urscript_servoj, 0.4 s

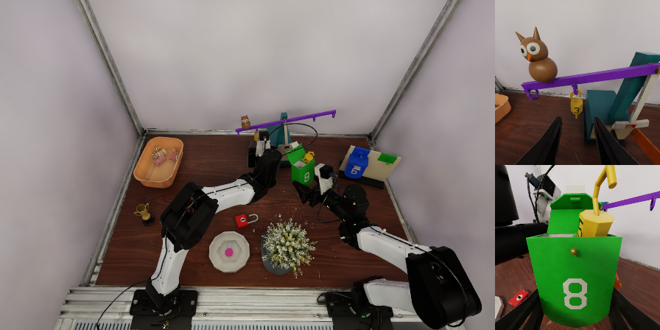R joints 16 73 24 43 -23 -1, 347 -140 198, 78 61 -11, 61 -79 -2, 70. L joints -44 118 82 26 -50 -8, 487 9 216, 99 11 -12, 11 -99 0, 45. Camera -147 63 894, 62 -1 -79, 0 -100 2
servoj([0.2762, 1.2747, 0.4254, 0.7455, -0.3961, -0.0170]) # right
rq_move(64) # right
servoj([-0.7654, 2.0573, 1.4235, 0.4620, -0.8645, -0.1356]) # left
rq_move(132) # left

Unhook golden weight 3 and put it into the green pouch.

rq_move(92) # right
servoj([-0.7133, 2.1403, 1.5281, 0.4342, -0.8145, -0.1267]) # left
rq_move(131) # left
